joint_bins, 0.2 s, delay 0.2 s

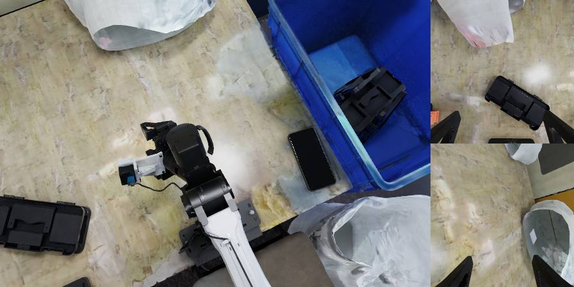R joints 0 33 22 -24 -23 -76, 240 -153 154, 76 40 -52, 63 -24 74, 69. L joints 12 76 97 -85 6 10, 268 261 309, 46 0 -89, 1 -100 0, 95. Camera -5 -204 858, 24 -11 -96, -42 -91 0

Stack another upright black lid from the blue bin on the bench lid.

100 138 137 122 124 133 188 128 128 128 128 128 128 255
